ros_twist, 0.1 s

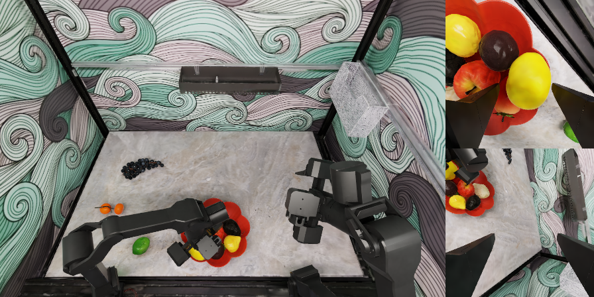R 164 -242 381, 70 29 -65, 71 -19 68, 86. L 133 26 84, 0 -1 -100, -68 73 -1, 74. Camera -128 -56 894, 65 0 -76, -1 -100 0

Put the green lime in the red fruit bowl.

right_twist: {linear: {x: 0.000, y: 0.000, z: 0.000}, angular: {x: 0.00, y: 0.00, z: 0.00}}
right_gripper: {position: 0.085}
left_twist: {linear: {x: 0.003, y: -0.003, z: 0.056}, angular: {x: -0.02, y: -0.01, z: 0.00}}
left_gripper: {position: 0.074}
